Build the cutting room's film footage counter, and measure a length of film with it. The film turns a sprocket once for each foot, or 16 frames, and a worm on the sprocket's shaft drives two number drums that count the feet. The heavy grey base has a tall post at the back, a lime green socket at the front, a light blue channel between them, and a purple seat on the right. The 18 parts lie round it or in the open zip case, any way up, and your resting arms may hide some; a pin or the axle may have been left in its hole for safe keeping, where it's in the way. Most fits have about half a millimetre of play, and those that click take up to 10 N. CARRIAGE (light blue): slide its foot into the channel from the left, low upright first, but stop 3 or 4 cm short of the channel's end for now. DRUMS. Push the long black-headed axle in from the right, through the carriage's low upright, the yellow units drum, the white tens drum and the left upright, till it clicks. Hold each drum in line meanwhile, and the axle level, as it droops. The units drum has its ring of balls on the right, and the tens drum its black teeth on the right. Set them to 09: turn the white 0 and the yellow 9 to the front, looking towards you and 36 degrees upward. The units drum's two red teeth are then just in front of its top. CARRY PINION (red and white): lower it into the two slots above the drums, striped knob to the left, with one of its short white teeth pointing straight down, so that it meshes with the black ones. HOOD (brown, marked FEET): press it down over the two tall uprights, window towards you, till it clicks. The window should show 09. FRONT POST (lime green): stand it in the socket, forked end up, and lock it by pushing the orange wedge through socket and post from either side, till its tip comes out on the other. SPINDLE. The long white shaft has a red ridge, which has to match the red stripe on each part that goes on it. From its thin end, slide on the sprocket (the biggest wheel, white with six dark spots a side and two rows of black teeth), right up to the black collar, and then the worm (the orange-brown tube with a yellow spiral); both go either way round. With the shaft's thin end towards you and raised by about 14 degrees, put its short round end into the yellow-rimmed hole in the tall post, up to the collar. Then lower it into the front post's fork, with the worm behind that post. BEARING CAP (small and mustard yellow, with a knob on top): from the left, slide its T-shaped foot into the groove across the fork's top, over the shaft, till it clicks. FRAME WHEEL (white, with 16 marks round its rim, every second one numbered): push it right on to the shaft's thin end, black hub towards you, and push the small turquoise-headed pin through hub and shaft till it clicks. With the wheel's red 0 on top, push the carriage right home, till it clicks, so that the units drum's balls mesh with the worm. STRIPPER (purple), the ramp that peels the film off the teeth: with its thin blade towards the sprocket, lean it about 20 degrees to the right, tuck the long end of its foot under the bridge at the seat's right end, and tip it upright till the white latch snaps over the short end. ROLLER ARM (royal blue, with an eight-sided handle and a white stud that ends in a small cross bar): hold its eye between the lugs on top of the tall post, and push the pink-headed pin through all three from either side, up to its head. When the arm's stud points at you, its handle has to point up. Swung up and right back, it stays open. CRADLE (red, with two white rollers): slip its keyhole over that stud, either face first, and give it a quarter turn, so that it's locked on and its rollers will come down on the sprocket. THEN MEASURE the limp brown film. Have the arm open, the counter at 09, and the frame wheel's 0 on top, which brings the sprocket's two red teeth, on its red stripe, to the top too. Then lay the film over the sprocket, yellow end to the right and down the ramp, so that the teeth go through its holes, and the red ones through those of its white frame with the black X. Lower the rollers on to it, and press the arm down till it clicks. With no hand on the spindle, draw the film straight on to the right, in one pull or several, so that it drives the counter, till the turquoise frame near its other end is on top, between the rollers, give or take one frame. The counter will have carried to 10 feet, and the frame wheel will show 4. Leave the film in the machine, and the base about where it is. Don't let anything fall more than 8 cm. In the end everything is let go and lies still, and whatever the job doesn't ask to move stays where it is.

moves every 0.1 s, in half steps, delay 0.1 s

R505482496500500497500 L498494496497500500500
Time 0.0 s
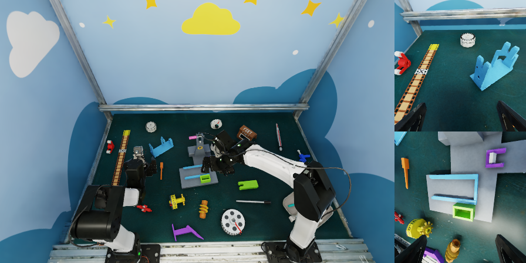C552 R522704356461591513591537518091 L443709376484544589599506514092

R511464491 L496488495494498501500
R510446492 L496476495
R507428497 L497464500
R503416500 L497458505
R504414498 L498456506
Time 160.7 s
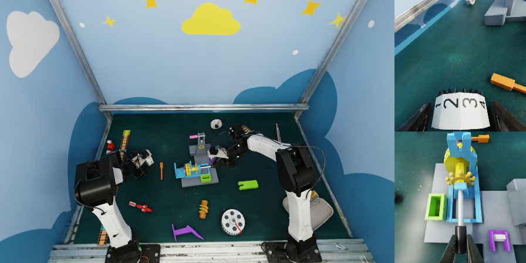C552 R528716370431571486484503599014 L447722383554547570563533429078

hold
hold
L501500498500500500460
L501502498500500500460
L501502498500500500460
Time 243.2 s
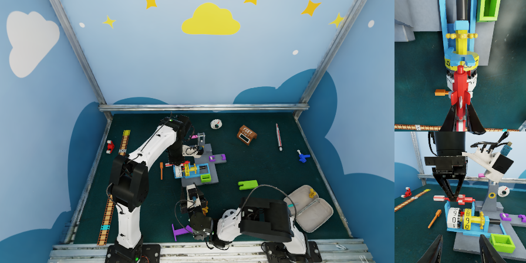C552 R497699339473503596596499528048 L486701364499600501515501401012

L502522497
L502522497
L502518497
L501512498
L501508498
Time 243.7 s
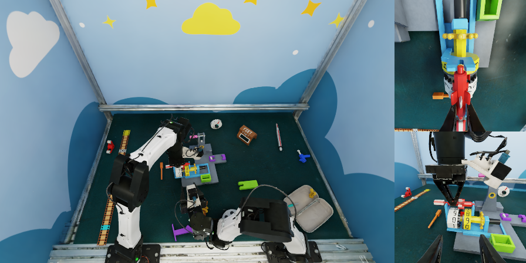C552 R497699339473503596596499528048 L486704363500600500515500401012

L503506500
L503504500
L503504500
L501504498
L501504498
hold
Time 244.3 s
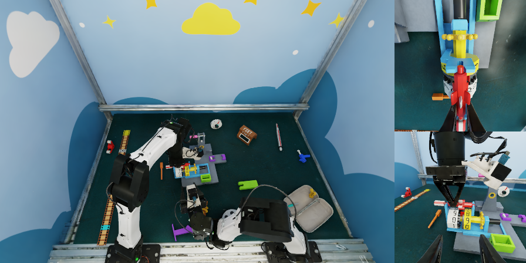C552 R497699339473503596596499528048 L486704363500600500515500401012

hold
hold
L500506503
L502510504
L499514502
L498518499
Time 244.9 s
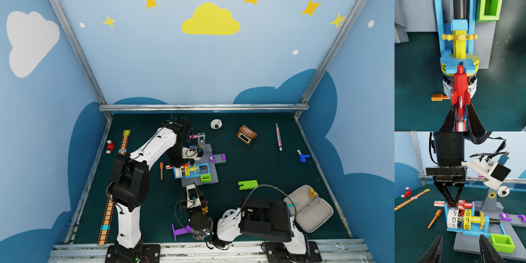C552 R497699339473503596596499528048 L486705363501600500515500401012

L498516499
L500508500
hold
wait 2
R498508503495492494507
R497518508489484488507 L500500500
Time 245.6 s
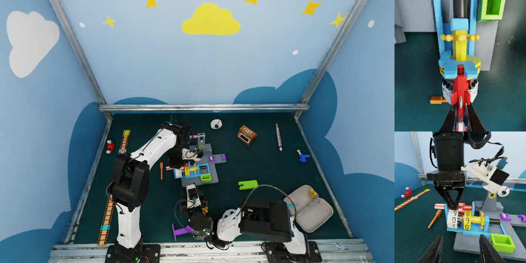C552 R497700339473503596596499528051 L486706363501600500515500401012

R513516524485478482500 L496500492496500502514
R528502540483476483500 L494500484493500503512
R545484558484480488500 L493486485493500503510
R548482561484482491500 L492472487493500503500
R542490552486482492500 L494462491
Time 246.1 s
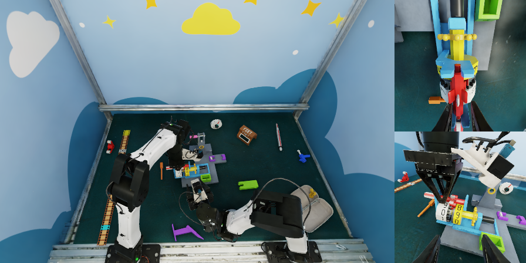C552 R506703346465516592592490537054 L485706362501600497515497401023

R544496548485480490500 L503454507504500498500
R546496549485480490500 L508454513506498495500
R544490546489482492500 L508456516507498493500
R544488546489482492500 L505460511511496488500
R544490546489482492500 L498466503510494485500
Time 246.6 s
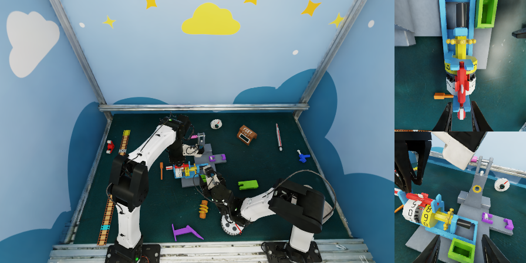C552 R518704357461526588590488543054 L488700364505600501515500401023

R540492540490484493500 L494470501510492485500
R543492543491482491500 L493464500515490482500
R546496542488480489500 L496464499519490479500
R534494531491482491500 L497470498517492483500
R536490533491482491500 L499470502517492483500
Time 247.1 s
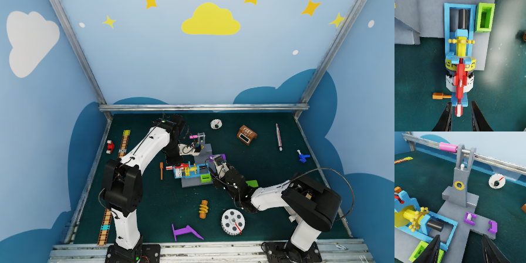C552 R531706368461535585587485546055 L486697362513599504521501402023

R536492535491480491500 L499472504518492481500
R536488535490482493500 L496476502515492482500
R544480546492484494500 L494474501515492482500
R539472549493482495500 L498472503518492481500
R538470551495482497500 L497476500518492481500
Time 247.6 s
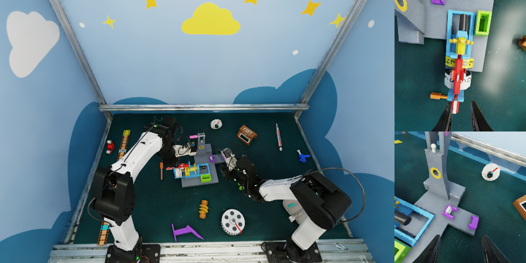C552 R541709376459546579584484552055 L484696360522597510526504404023

R545472554496484495500 L498474499518492481500
R545476551495482494500 L497474500519492479500
R541478549493482493500 L498474503519492479500
R545482551492484494500 L496474502519492479500
R548492551490484493500 L498474503521492478500
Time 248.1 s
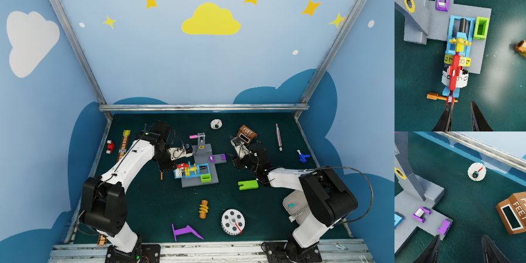C552 R553706388459550576581482556055 L483696358531594517532506405023

R548498546489486492500 L499474502521492478500
R549496549489486492500 L497474500522490476500
R548490551490486493500 L496472499524490473500
R534488539492488497500 L498474503521492478500
R533492530492488497500 L496472502523492475500
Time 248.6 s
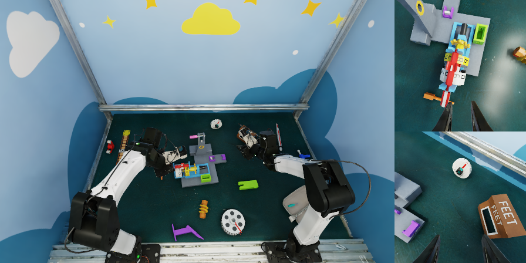C552 R565706400460556573579481558055 L481695354541588525539508408023

R529494525491488496500 L496470502525490471500
R530494531491488496500 L490472493527488465500
R533490533491490496500 L490466493529486462500
R530492526492488497500 L493464493532486459500
R528494522491488496500 L491464491534486458500
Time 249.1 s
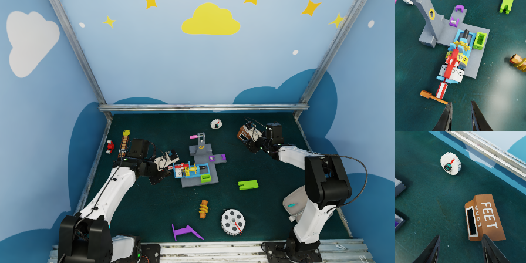C552 R572706406460560569576480561055 L477695350553576537549508413023

R525494520491488496500 L488464489536486457500
R525492520491490499500 L485464490537484455500
R522492518491490499500 L485464490536484457500
R521492515491490499500 L487464491536486459500
R514492508493492500500 L494462501531492470500
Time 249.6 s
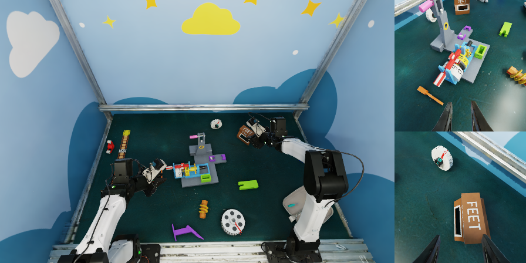C552 R577706411461565565574480565055 L473695344563555555563504423023

R511492505493492500500 L493466503529492476500
R511492505493492500500 L493470503527492480500
R511490508494492501500 L490478498523492482500
R511486508496494502500 L491476499520492485500
R509484509496494502500 L493476503521494488500
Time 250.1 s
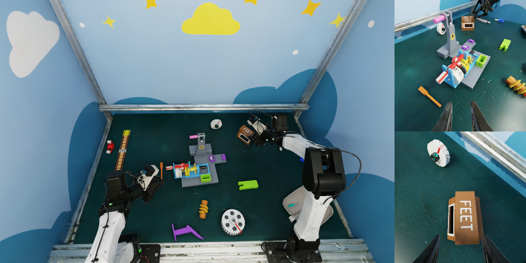C552 R580707413461568562572480567055 L471695342566541563569501428023

R506480512499494502500 L494480501520494489500
R503482510 L495482504519494491500
R503486502 L494480505519494491500
R503488500499496504500 L495480507516496494500
R503488500499496504500 L495484504515496496500
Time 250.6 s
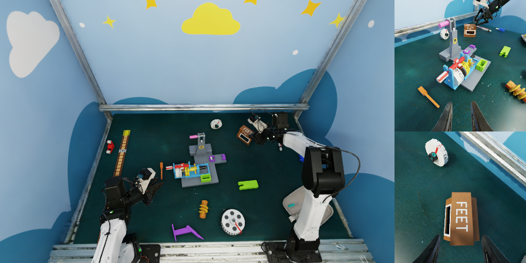C552 R580706414461569562571479568055 L470696341566534567572498431023

R503488500498498506500 L497482505514498498500
R502488501498498506500 L497484505513498499500
R502488501 L497482508513498502500
R500488503 L497482508513498502500
R498496499 L497484505510498502500
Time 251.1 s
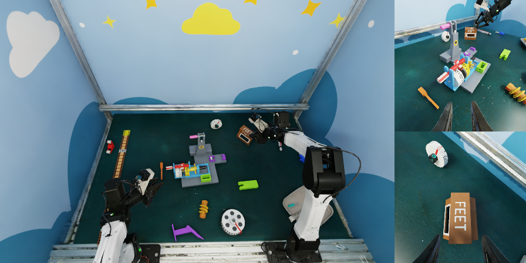C552 R581705415460568561571481568055 L470695341566532568572498431023

L497486505510498502500
L497488505509498504500
L498494503506500502500
L498496503
hold
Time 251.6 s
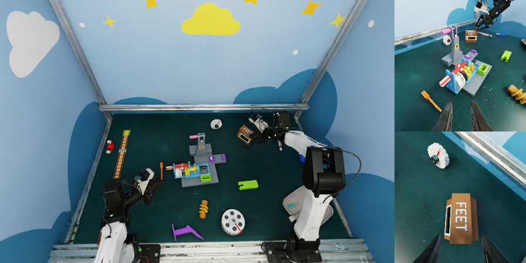C552 R580705414459568561570481569055 L470693342565529570573502431023

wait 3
R492510514
R486518524
R483522527
R483522525
R479514522
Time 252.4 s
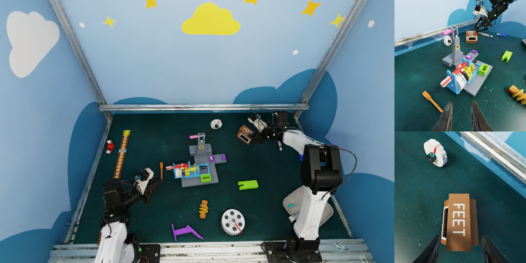C552 R580709417459569559570483569055 L470693342565529570573502431023

R478508524
R481506523
R486504520
R489504519
R489506519
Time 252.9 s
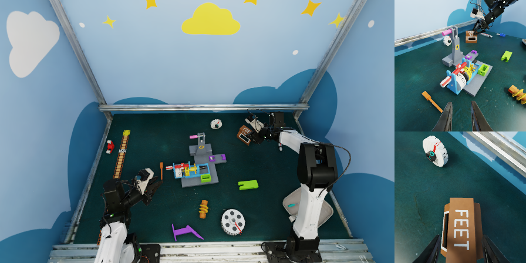C552 R578711419458569559570483569055 L470693342566529570573502431023

R486508520
R487506515
R488502514
R491496513
R494494513
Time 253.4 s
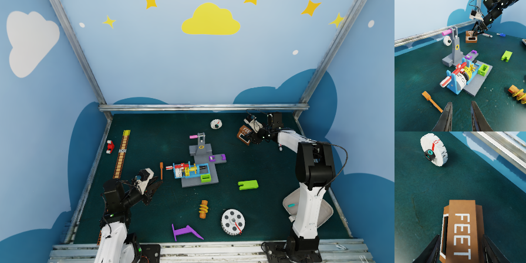C552 R577713420458569559570483569055 L470693342566529570572502431023

R493496510
R493498510
R494498508
R497498505
hold
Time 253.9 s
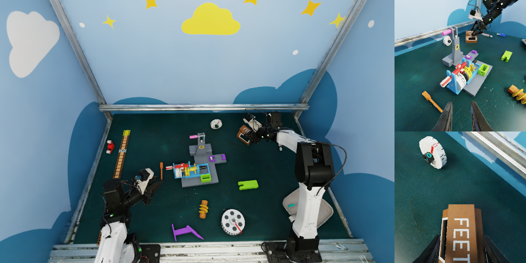C552 R576713421459568561570482569055 L470693342566529570572502431023

hold
hold
R500500500498500499460
R500500500498500499460
R498500499497500500463
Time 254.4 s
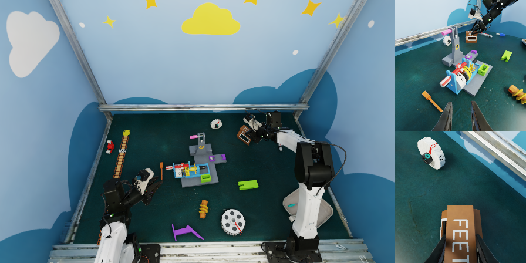C552 R576712422460568561571481568035 L470693342566529570572502431023

R500502497497498500466
R498502496497498500466
R500500497499498502466
hold
hold
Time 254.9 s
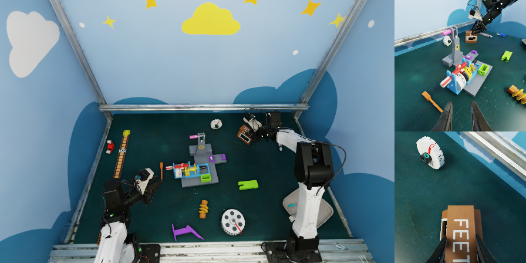C552 R576712421460568561571481568035 L470693342566529570572502431023

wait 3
R497484490496496499490 L502504497503514502500
R495468482493494500490 L506506492505530503500
R499450467493490500490 L496506502503536502500
R505432455494486501490 L493506507500536500500
R495416438497482500490 L495502507503530500500
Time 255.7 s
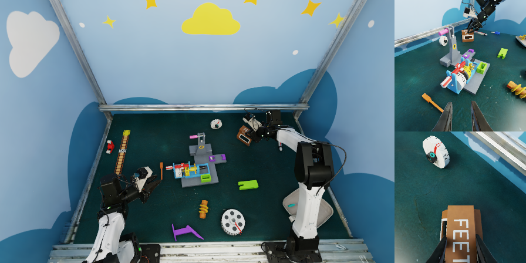C552 R575711418457572555568486572035 L467694344573530562564502424023

R485404431502480501490 L500502500503524500500
R480400427503480502490 L505500493503520500500
R468416421502478501490 L502502494500516497500
R456436417499478502490 L501504496496514495500
R448450414496476502490 L502506497496512495500
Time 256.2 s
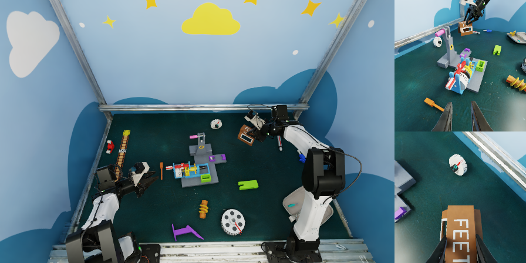C552 R572696407451571550560486579035 L465693347578530555556505417023

R454464433496482502490 L505506493496508495500
R452462437496482502490 L507504490496506495500
R450460435499484502490 L506504492496506495500
R440454426499480502490 L503502495496506495500
R452456439500484503490 L503502495495504494500
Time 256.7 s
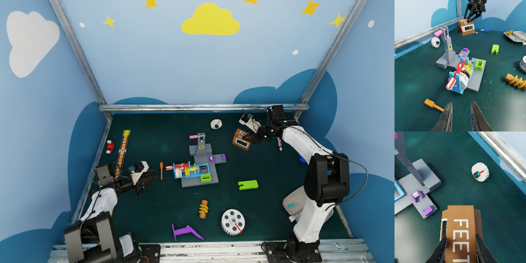C552 R561691397445573541550490586035 L465693348580530552553505416023

R450456443500484503490 L506504492495504494500
R448462442499484502490 L507506490495502494500
R437460433499482502490 L507504490495502494500
R449462444500486503490 L506504492495502494500
R449458447502486504490 L506506492495502494500
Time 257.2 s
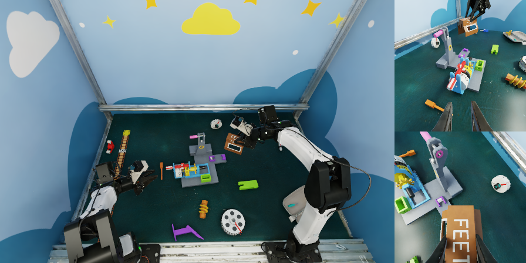C552 R549687387440573533540492591035 L465693348580530552553505415023

R448458449502486504490 L505506493495502497500
R438458442500484503490 L503506495
R447460450500486503490 L503504495
R446454452502486504490 L502502497
R443450455503486507490
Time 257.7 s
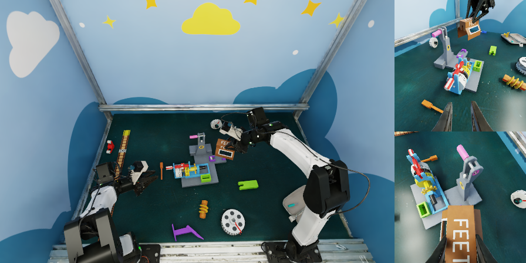C552 R538685379437574524529494595035 L465693347581529551553502415023

R432448450503484507490
R442452457503486507490
R442456457501486506490
R441462459499486504490
R432466454499484504490
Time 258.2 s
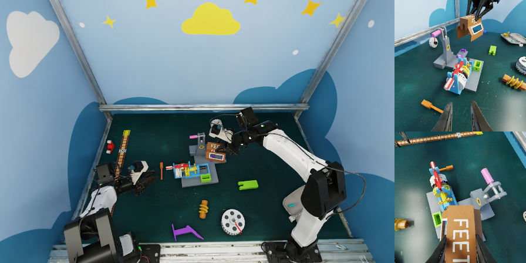C552 R527679372433572517519494598035 L465693347581529551552502415023

R442478461498486503490
R440494463493484503490
R438500466492484501490
R426498463492480501490
R438496463494482501490
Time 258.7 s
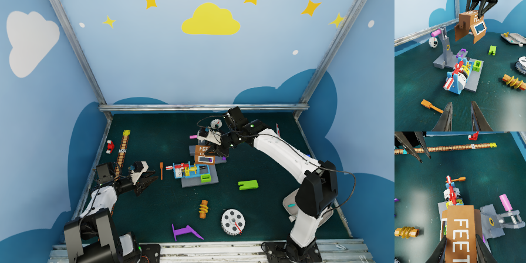C552 R513677365431572508506495600035 L465693347581529550552502415023

R437498468496480502490
R435504474496480502490
R423508477496476502490
R416518490498474503490
R419522504499476504490
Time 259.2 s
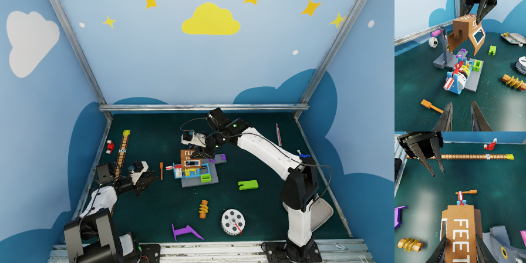C552 R497679361429571497492497600035 L465693347581529550552502415023

R444518510499482504490
R468524514501488506490
R481526513502492504490
R488516511502494504490
R489520512504496505490
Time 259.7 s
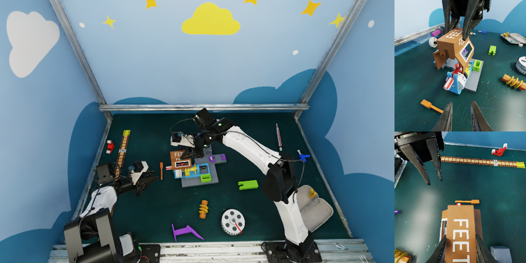C552 R489685365429570491486498599035 L465693347581529550552502415023

R493522507504498505490
R495522504504498505490
R498526499
R501518498500498503490
R501512498
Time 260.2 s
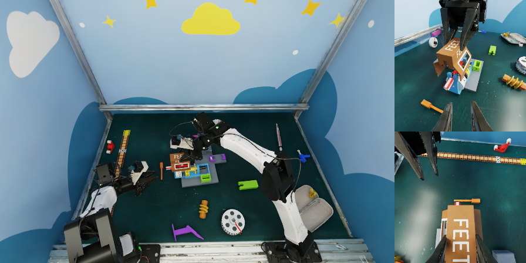C552 R489691365429570491485498599035 L465693347581529551552502415023

R502510497
R503512495499498502490
R503512495
R501502496
R501502496
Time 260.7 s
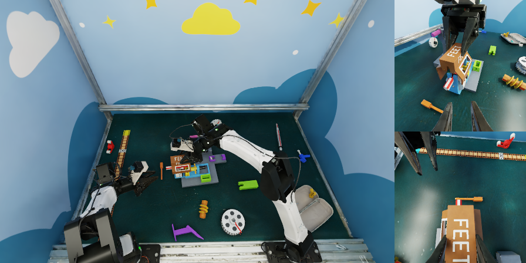C552 R489694365430570490485499599035 L465693347581529551552502415023

R502500497
R501496498
R502496497
R501496496
R501492498
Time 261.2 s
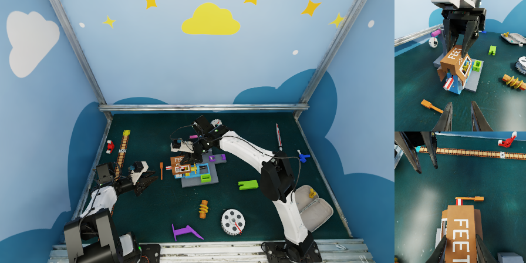C552 R489696364430570489484500599035 L465693347581529551552502415023

R500486500
R500484500
R500486500
R500486500
R500488500
